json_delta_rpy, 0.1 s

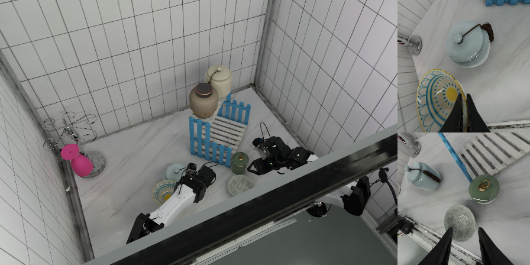R 176 -186 154, 49 41 -77, 19 -91 -37, 45. L 201 146 159, 56 13 -82, -40 -82 -40, 6. Camera -384 341 1333, 56 -26 -79, -43 -90 0

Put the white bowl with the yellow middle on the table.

{"right": {"grip": 0.49}, "left": {"position": {"x": -8.9, "y": -10.1, "z": -6.5}, "rotation": {"roll": 0.0, "pitch": -0.2, "yaw": -0.2}, "grip": 0.00}}
